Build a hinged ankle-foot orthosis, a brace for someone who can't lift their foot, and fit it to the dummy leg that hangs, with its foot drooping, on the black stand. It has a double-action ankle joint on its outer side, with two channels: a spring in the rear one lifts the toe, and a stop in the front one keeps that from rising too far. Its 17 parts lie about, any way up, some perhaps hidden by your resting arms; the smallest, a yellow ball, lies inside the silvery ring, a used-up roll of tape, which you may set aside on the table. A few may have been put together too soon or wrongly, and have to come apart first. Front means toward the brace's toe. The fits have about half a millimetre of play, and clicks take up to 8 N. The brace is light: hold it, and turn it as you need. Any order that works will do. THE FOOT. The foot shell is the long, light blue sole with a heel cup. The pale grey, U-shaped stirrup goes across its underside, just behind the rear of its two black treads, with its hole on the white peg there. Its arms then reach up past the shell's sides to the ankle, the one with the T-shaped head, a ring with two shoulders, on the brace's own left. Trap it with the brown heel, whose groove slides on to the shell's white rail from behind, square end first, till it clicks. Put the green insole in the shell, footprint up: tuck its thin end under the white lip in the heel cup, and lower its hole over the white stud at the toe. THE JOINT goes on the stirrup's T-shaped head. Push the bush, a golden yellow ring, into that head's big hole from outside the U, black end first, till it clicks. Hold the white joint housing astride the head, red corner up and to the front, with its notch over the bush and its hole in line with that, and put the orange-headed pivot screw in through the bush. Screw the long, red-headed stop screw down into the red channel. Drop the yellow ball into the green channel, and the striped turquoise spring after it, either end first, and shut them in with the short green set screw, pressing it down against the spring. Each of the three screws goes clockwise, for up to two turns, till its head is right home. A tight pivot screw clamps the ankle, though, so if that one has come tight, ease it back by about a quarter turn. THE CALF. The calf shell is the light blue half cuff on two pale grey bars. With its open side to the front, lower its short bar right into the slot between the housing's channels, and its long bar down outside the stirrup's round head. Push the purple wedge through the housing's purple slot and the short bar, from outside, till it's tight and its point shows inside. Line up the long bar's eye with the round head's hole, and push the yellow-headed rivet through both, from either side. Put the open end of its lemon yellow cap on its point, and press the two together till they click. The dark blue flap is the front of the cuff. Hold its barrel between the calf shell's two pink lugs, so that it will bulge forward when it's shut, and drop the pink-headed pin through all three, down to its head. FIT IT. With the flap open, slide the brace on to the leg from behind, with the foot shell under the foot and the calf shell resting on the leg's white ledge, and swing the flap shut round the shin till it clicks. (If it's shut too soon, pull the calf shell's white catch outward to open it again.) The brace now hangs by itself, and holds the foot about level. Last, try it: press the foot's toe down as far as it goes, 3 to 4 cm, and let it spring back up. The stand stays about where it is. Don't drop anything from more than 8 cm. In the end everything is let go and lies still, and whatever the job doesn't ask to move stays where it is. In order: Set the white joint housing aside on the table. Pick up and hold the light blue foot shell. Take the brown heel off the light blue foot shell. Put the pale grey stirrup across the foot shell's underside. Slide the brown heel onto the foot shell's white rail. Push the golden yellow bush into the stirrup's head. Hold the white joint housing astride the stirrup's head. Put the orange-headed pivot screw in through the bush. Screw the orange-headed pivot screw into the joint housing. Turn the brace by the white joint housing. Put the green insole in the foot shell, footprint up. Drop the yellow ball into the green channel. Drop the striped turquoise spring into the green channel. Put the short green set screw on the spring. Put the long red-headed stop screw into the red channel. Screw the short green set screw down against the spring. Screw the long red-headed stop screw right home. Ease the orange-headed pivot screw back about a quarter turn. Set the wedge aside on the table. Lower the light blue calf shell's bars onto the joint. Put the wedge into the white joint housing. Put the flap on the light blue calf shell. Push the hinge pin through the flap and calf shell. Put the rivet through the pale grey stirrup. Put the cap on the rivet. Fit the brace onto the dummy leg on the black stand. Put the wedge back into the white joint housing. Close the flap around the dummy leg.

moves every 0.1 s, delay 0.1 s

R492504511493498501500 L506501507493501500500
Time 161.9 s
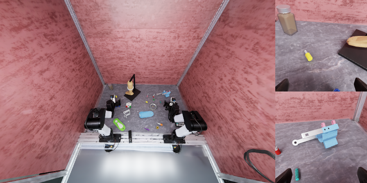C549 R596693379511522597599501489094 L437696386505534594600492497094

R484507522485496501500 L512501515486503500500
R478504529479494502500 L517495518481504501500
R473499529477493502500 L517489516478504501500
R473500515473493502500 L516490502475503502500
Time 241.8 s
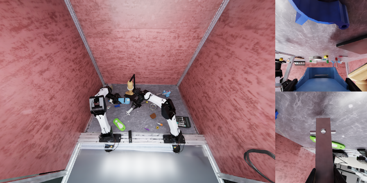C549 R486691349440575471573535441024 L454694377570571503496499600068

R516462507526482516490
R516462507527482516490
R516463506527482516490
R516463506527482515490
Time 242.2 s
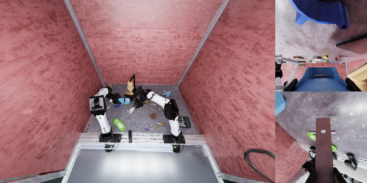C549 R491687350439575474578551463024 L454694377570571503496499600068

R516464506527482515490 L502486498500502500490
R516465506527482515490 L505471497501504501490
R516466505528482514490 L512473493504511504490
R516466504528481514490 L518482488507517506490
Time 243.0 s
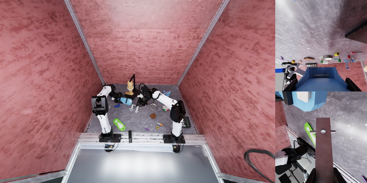C549 R500679350435574481573567515024 L462690374564577491522493597068

R511471503522487511490 L514497485515525508490
R506474503517491510490 L513497485515525508490
R507475503518490510490 L512496485515525508490
R511474503521488510490 L512498484514526508490
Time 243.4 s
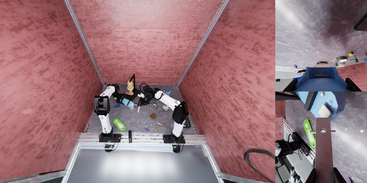C549 R503677350435574483567567533024 L468691371556582486546484587068

R510473503519490510490 L511499483514526508490
R506473504515494509490 L510499483513526507490
R502476504511497508490 L509499483513526507490
R501479504508498507490 L509499483513527507490
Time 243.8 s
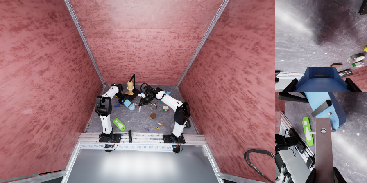C549 R505676350434574484562565544024 L473693367546587482567479571068

R505477504514494509490 L510498482513527506490
R510475503520490510490 L509498482512528506490
R513474502524486511490 L507498484512527506490
R513475502526484510490 L505498485512527506490
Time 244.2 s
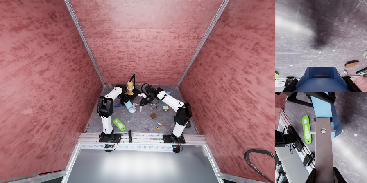C549 R508673349433573487556561555024 L478694362536591479585477548068

R512477503527483509490 L505498485512527506490
R512480502527482509490 L504497485512527506490
R513482501527482508490 L504497485512528506490
R513482501528482508490 L504497486512528506490
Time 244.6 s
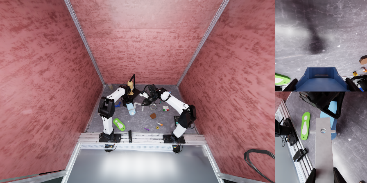C549 R512670349432572490542550575024 L482694358527594478595478522068

R513481501528482507490 L503497486511528506490
R513481501528482507490 L502497487511528506490
R513482501528482507490 L502497487511528506490
R514484500527482506490 L501496488511528506490
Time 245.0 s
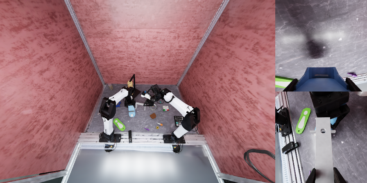C549 R517668348431572494526532591024 L486695354517596480598482494068

R513486499527482505490 L501496488511528505490
R513486499527482505490 L501495489511528505490
R509488499521487505490 L501495490510528505490
R504489502514492504490 L502495491511528505490
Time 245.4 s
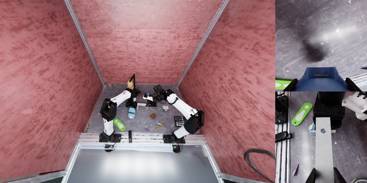C549 R521666346430572497509513599024 L489695350508598483593487466068

R500490503509496504490 L501495491510529506490
R497490506507499505490 L502494490510529505490
R495488509508500506490 L506493488509531504490
R493486511508500507490 L508493486508531504490
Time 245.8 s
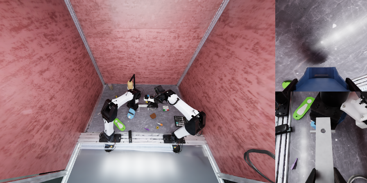C549 R523668344433574495507512599024 L490695348497599489582496443068

R492483510508499508490 L508493487508531504490
R490484513509500509490 L511493484507532503490
R488484516509500509490 L513492481506534502490
R487483520511501510490 L515492478504534502490
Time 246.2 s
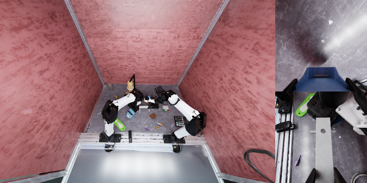C549 R525668341434575491505516599024 L490695347488599498566507425068

R485483525512502510490 L517491477504535502490
R484482527513502510490 L521491476503535501490
R484484521510501510490 L519492487505525497490
R482484524512501510490 L519492488503519495490
